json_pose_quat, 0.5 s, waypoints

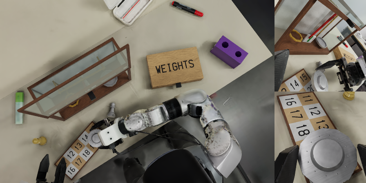R 227 136 59, 19 86 -48, 98 -13 16, 61. L 231 260 171, 74 -67 -9, -46 -60 66, 79. Camera 151 26 952, 15 -10 -98, -54 -84 0
{"right": {"position": [0.227, 0.136, 0.059], "rotation": [0.282, -0.621, -0.595, -0.426], "gripper": 0.061}, "left": {"position": [0.231, 0.260, 0.171], "rotation": [0.449, 0.738, -0.006, 0.504], "gripper": 0.079}}

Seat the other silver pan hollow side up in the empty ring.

{"right": {"position": [0.216, 0.078, 0.126], "rotation": [0.221, -0.445, -0.565, -0.658], "gripper": 0.055}, "left": {"position": [0.279, 0.180, 0.187], "rotation": [0.551, 0.701, -0.142, 0.430]}}
